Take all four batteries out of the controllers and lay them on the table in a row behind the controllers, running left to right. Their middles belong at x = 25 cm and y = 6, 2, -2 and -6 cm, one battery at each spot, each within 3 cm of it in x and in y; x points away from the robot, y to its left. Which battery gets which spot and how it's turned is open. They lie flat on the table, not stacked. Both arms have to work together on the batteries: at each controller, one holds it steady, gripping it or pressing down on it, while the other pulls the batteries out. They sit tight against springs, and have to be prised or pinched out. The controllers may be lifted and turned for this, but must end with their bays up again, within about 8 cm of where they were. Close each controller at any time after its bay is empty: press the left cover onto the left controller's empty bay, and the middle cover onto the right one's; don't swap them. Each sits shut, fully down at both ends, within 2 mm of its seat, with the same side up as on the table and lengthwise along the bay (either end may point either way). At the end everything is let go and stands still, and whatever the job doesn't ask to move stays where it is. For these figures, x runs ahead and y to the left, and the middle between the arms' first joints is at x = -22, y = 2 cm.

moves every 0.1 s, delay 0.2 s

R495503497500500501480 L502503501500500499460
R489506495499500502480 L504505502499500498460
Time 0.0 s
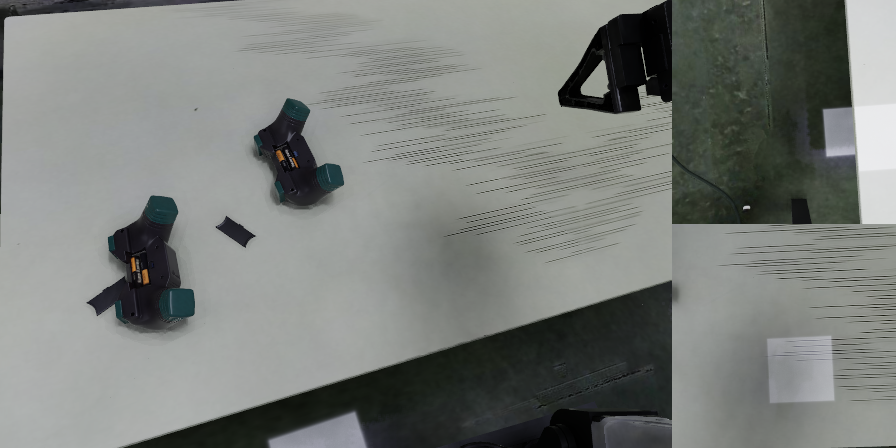C559 R567565330486588545596501527092 L397565284489590543597500524092

R478510489499500504490 L508510505498500497460
R469510485500500506500 L512513508498501495460
R474506485500501506500 L510512508498500496472
R474507485500502506500 L511513509499499495491
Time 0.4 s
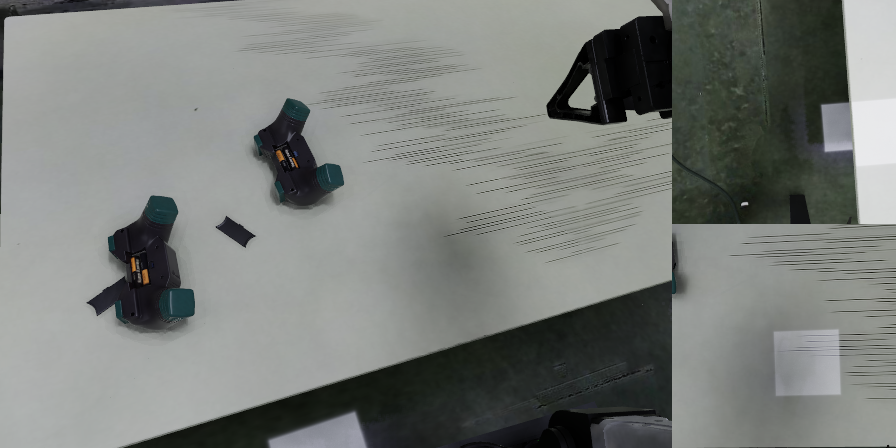C559 R562569328484590542596504528072 L399567284491591541597499523031

R470510485500502507500 L514514510499499494500
R466513481499502508500 L516517510498499493500
R477507486499503506500 L513512509499499494500
R477507486499504506500 L514514510498499493500
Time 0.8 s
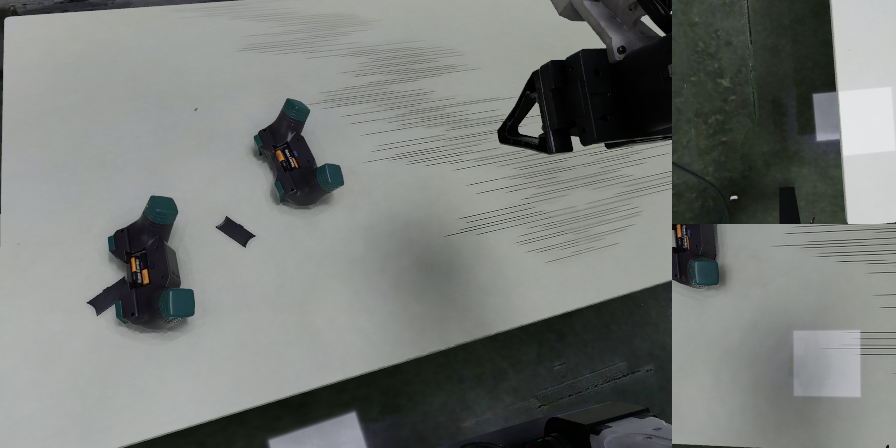C559 R552574323477589540595511530072 L402572286495592538597496522013

R473510486499504507500 L517517512498499492500
R467514482498503507500 L521522513497499491500
R478508487499504506500 L517517510498499492500
R478508487499504506500 L517516510498499492500
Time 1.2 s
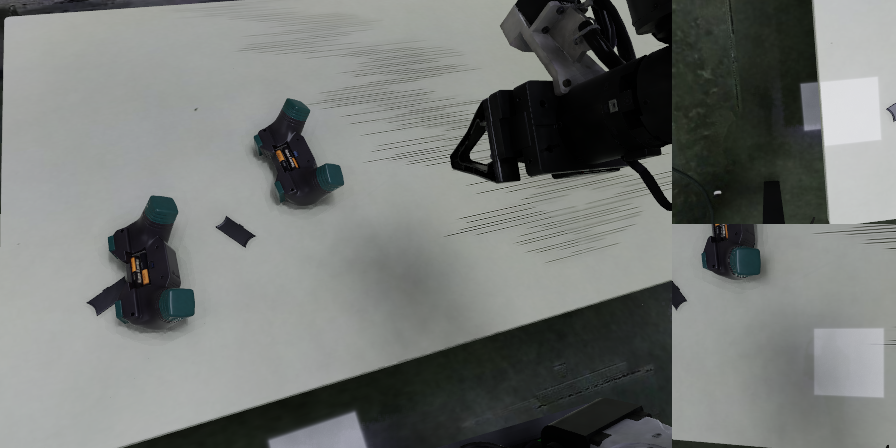C559 R542579319472588537594517531072 L407578289501594535597491522013

R474509486499504507500 L518517512498499492500
R468513482498503507500 L522522513496499490500
R478509487499504506500 L517517509497499492500
R478509488499504506500 L517517509497499492500
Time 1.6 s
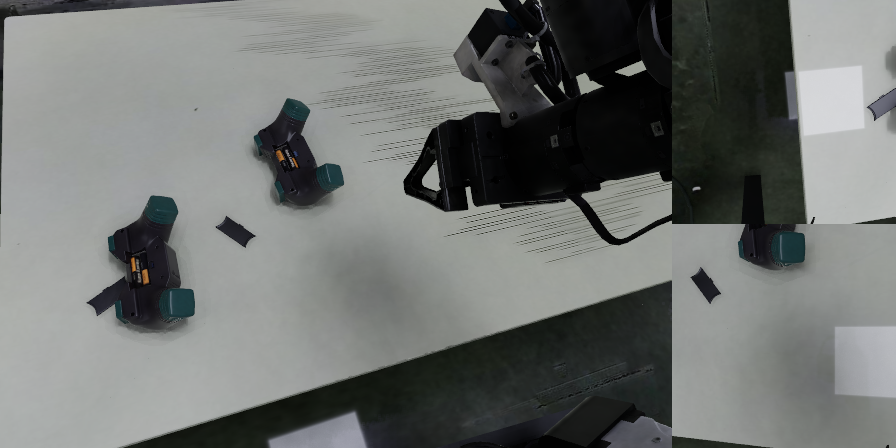C559 R532584314466587535592524530072 L412584292507595531597485522013

R474509487499504507500 L519517511498499492500
R469513483498503507500 L522522513496499490500
R479509487498503505500 L517517509497499492500
R479510488498504505500 L517517509497499492500
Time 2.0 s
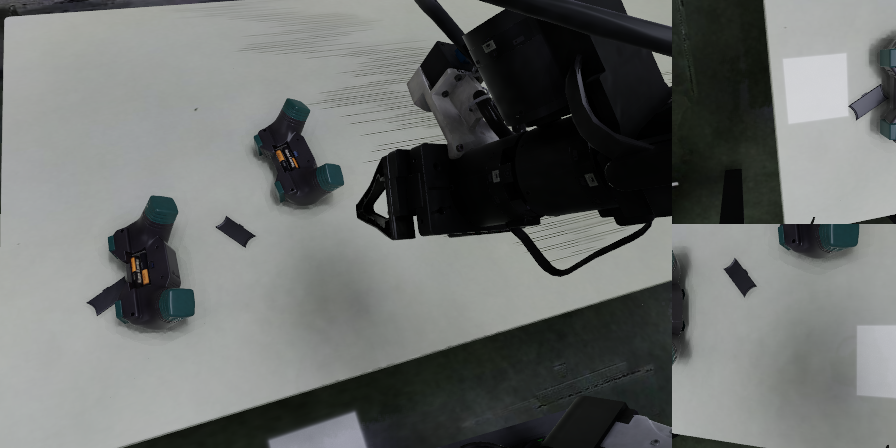C559 R522588310461586533591530530072 L416590295514595528595480522013

R473512488498503506500 L520517510497499491500
R468517484497503506500 L523522512496500490500
R478514489497503504500 L518518508496500492500
R479515489497504504500 L518517508497499492500
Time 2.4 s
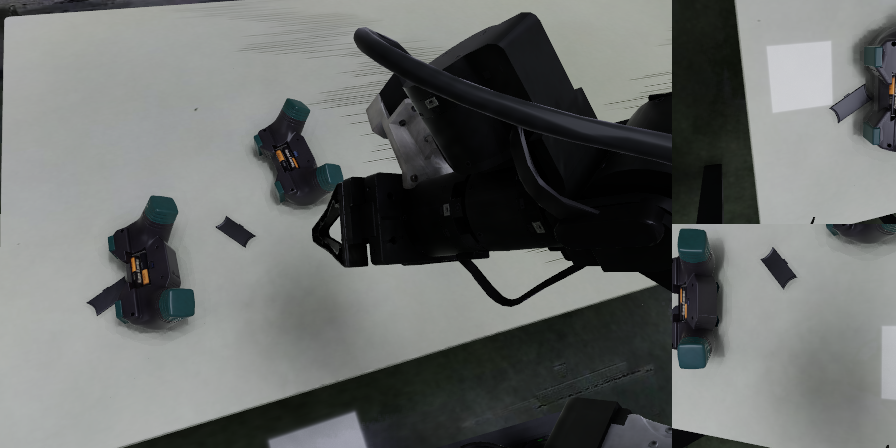C559 R513592305454583531588537530072 L421596298520595524594474523013

R474514488498503505500 L520517510497499491500
R468518484497502505500 L523522511496500490500
R478515488497503503500 L519518508496500492500
R478516489497503503500 L518516507496499492500
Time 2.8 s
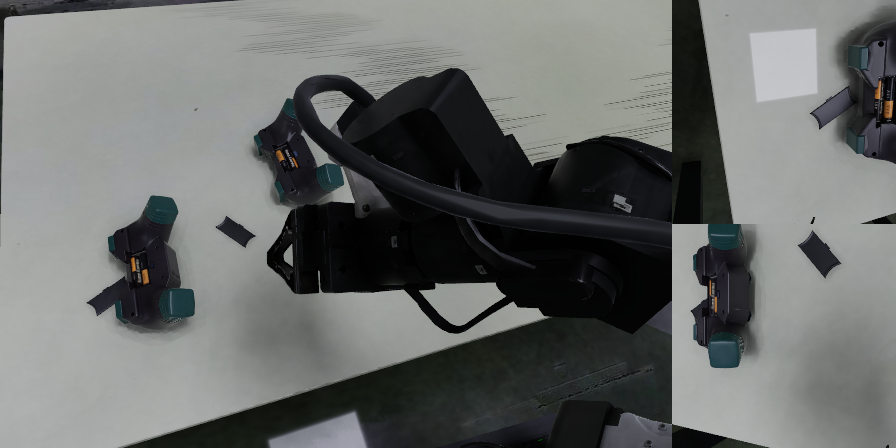C559 R503597300449581529585544528072 L426603301527594520592469524013

R473516489498503505500 L519515508497499492500
R469520487497502505500 L520518509496500491500
R472524489497502503500 L520518507496500491500
R476523494498502502500 L517515507497499492500
